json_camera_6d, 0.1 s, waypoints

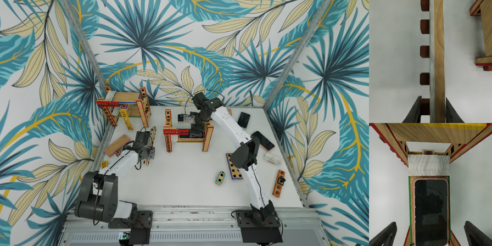R 38 31 901, -41 48 78, 0 -85 52, 93. L -208 170 916, 2 17 98, 100 5 -3, 27. Camera 896, 2 -62 -78
{"right": {"position": [0.038, 0.031, 0.901], "rotation": [-0.910, -0.220, -0.351, 0.003, -0.851, 0.525], "gripper": 0.093}, "left": {"position": [-0.208, 0.170, 0.916], "rotation": [0.053, -0.984, 0.170, 0.998, 0.049, -0.031], "gripper": 0.027}}

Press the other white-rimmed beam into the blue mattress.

{"right": {"position": [0.038, 0.032, 0.901], "rotation": [-0.910, -0.219, -0.352, 0.002, -0.852, 0.523], "gripper": 0.093}, "left": {"position": [-0.187, 0.112, 0.832], "rotation": [-0.069, -0.996, -0.060, 0.991, -0.062, -0.116], "gripper": 0.000}}
